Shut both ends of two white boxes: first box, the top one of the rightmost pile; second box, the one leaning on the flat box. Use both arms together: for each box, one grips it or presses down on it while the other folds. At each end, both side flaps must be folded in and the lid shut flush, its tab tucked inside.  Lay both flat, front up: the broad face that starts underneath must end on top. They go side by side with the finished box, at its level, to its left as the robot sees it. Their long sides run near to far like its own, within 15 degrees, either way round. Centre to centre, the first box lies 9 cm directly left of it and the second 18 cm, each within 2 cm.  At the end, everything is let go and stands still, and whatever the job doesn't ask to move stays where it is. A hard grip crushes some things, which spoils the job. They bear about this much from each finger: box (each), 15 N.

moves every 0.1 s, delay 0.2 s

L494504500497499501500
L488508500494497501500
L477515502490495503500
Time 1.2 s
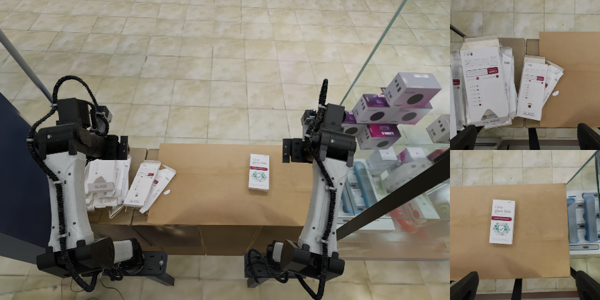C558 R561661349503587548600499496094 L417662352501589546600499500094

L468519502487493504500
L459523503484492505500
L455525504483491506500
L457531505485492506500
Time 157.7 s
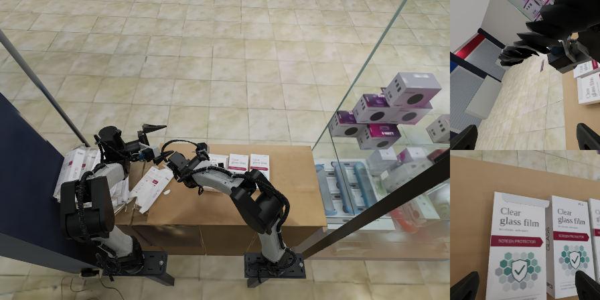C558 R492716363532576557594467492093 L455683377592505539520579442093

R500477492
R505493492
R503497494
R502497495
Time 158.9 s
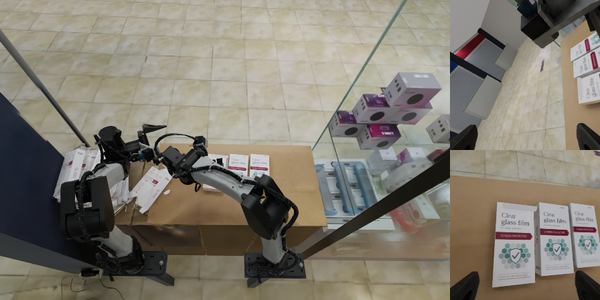C558 R491703360531576558595470489093 L455683377592505539520579442093

hold
hold
hold
hold
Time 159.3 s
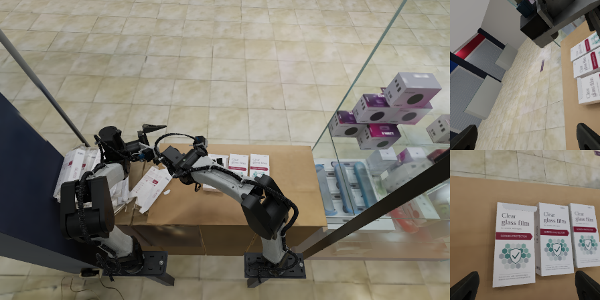C558 R490703360531576558595470489093 L455683377592505539520579442093

hold
hold
hold
hold
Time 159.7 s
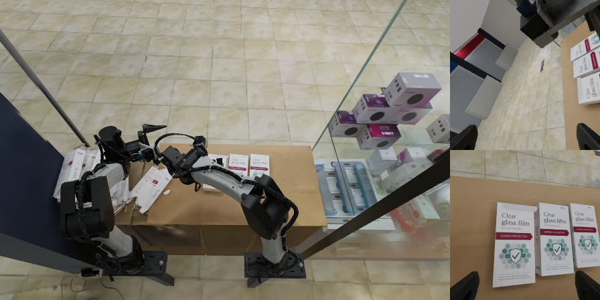C558 R490703360531576558595470489093 L455683377592505539520579442093

hold
hold
hold
hold
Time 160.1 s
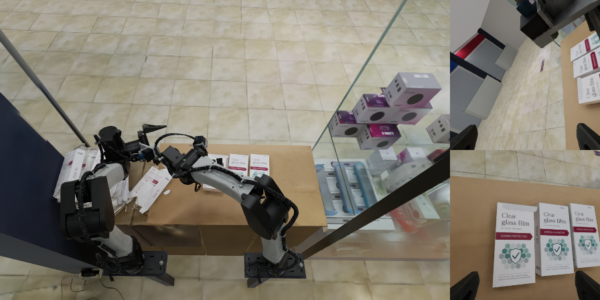C558 R490703360531576558595470489093 L455683377592505539520579442093

done
